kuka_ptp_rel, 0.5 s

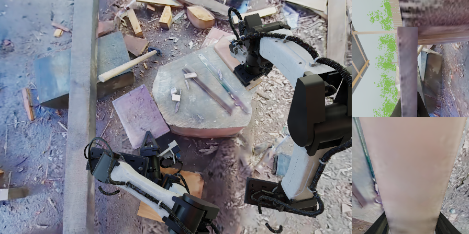R joints 22 126 92 -59 6 -20, 375 -133 274, -1 -11 -99, 68 -73 7, 56. L joints -106 167 45 -53 -56 -84, 126 201 192, 95 32 -5, -6 0 -100, 12. Camera 56 3 991, 19 13 -97, 19 -98 -10

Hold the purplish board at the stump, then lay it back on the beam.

R: PTP_REL {A1 0.01, A2 0.18, A3 0.21, A4 -0.25, A5 0.02, A6 0.11}
R: GRIP(15.1)
L: PTP_REL {A1 0.29, A2 -0.11, A3 -0.32, A4 0.57, A5 -0.29, A6 0.35}
L: GRIP(0.0)
